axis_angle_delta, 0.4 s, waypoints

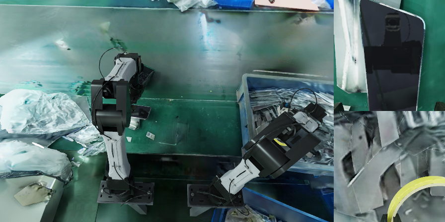R 255 -429 65, 36 -7 -93, -20 -98 0, 7. L 363 177 78, -10 5 -99, 97 -20 -11, 91. Camera -132 13 835, 52 2 -85, 4 -100 0

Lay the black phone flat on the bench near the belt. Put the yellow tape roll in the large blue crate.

right position: -1.0 0.2 -2.2; rotation: 0.59 0.79 -0.15 0.5; gripper: 0.0
left position: 0.0 0.0 0.0; rotation: 0.56 -0.77 -0.30 0.1; gripper: 9.2
